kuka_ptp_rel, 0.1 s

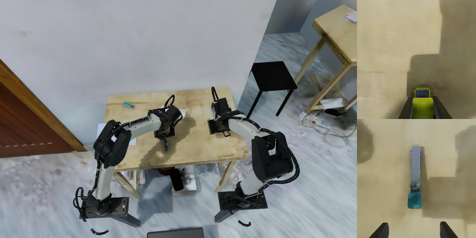R joints 14 90 56 -33 2 4, 344 -232 85, 39 6 -92, 16 -99 0, 53. L joints -43 123 88 -45 -12 -45, 350 35 31, 28 3 -96, 6 -100 -1, 20. Camera -166 -30 959, 55 -1 -84, -5 -100 -2

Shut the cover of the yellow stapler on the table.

R: PTP_REL {A1 -0.02, A2 0.97, A3 -0.52, A4 1.47, A5 0.06, A6 0.08}
R: GRIP(54.0)
L: PTP_REL {A1 0.03, A2 0.01, A3 0.12, A4 -0.09, A5 0.03, A6 -0.01}
L: GRIP(0.0)
